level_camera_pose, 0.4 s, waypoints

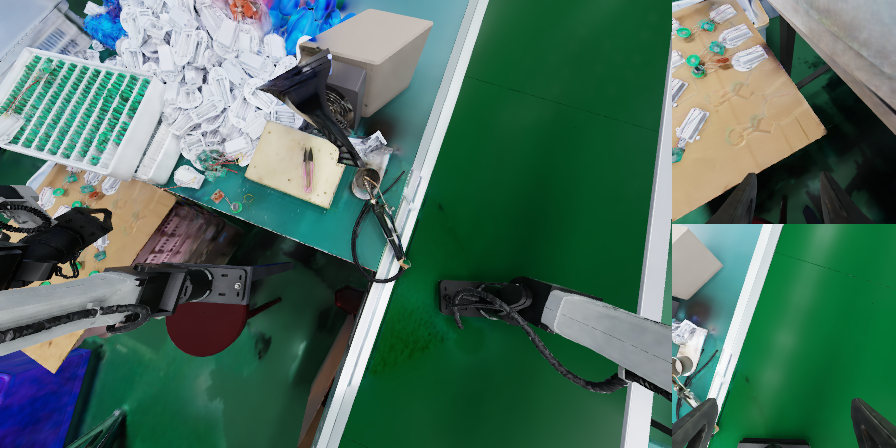R 363 136 184, 0 90 44, 100 3 -5, 94. L -571 416 87, -36 72 59, 84 -3 54, 45. Camera 442, -2 99 17, 100 2 0
R591534296500590544600503495094 L357604272464572559584497554045

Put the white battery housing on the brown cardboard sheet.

L392595286462589525554500584046
